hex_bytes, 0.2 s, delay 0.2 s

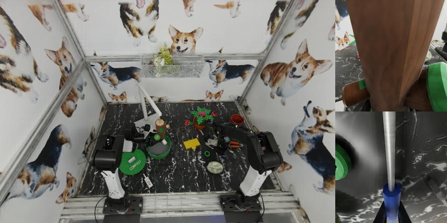R 336 873 407, 16 98 -11, 65 -2 76, 15. L -53 762 468, 99 7 14, 14 -2 -99, 51. Camera 893, -1 75 66, 100 1 0

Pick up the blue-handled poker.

8028057FD800800800E788008008008008008008F6
